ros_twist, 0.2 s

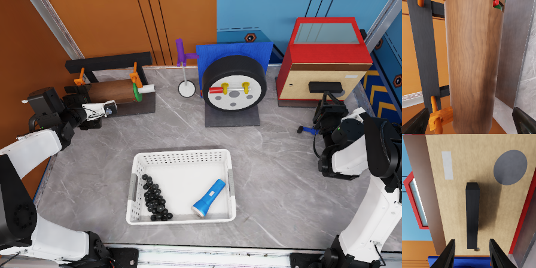R 484 -365 108, 100 -4 1, 1 1 -100, 42. L 460 393 143, 87 -6 -48, -49 -7 -87, 98. Camera -5 -11 720, 50 7 -86, 3 -100 -6

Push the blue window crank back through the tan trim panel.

right_twist: {linear: {x: -0.005, y: 0.019, z: 0.001}, angular: {x: -0.05, y: 0.07, z: -0.03}}
right_gripper: {position: 0.042}
left_twist: {linear: {x: 0.000, y: 0.000, z: 0.000}, angular: {x: 0.00, y: 0.00, z: 0.00}}
left_gripper: {position: 0.099}
